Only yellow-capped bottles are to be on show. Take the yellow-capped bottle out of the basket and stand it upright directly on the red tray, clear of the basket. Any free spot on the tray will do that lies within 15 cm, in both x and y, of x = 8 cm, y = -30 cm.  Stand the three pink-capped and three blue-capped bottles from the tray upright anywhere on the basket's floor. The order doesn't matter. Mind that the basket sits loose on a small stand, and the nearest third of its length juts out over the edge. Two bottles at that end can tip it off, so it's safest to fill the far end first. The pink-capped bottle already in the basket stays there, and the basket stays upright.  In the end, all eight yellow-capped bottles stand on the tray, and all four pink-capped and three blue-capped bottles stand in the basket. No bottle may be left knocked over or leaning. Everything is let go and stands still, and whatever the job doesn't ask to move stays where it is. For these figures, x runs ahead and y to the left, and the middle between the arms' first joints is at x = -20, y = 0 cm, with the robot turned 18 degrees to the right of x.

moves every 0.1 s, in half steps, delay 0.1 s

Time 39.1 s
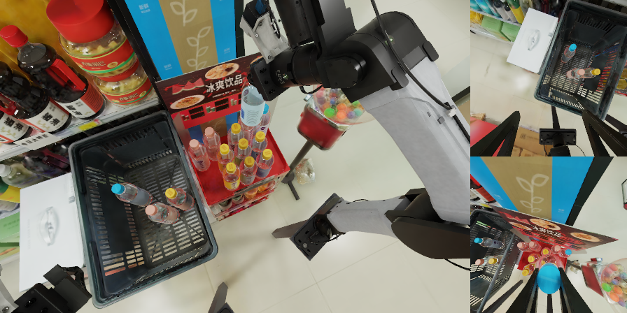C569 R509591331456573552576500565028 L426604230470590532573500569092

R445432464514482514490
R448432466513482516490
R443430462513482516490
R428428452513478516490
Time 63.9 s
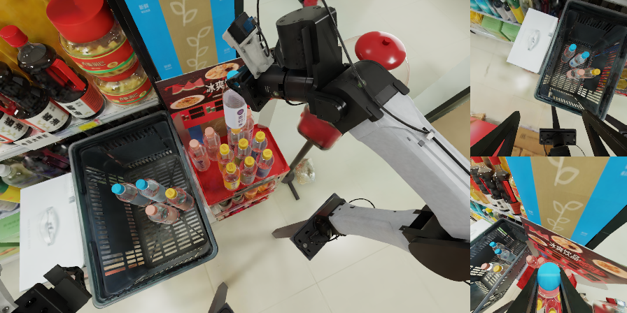C569 R497592330432553551560499580028 L426604230470590532573500569092

R434426476512486518490
R435424479512488518490
R428420479512488518490
R413416471511486519490
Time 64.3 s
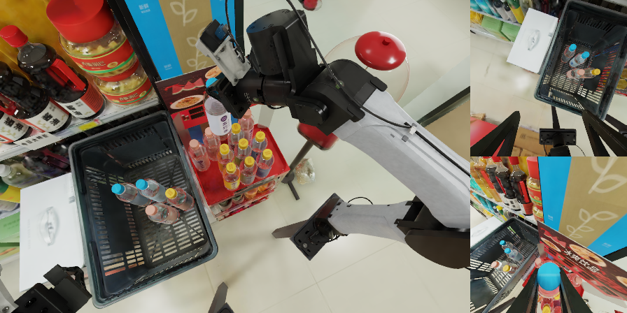C569 R486592325428554544552499585028 L426604230470590532573500569092

R433422477511488519490
R433424477510490521490
R426422477510490521490
R412418470510488521490
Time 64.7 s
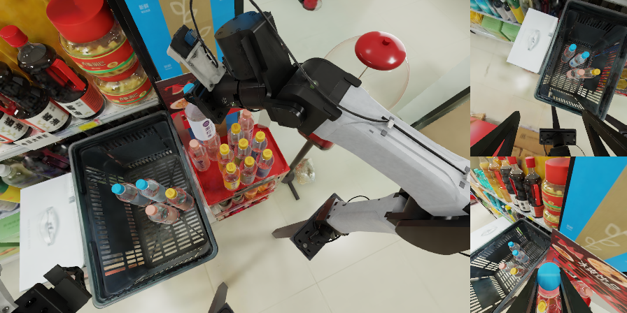C569 R476591320425553539545499589028 L426604230470590532573500569092

R432420476508490520490
R432424479508492520490
R427424483510494521490
R412428478508492520490
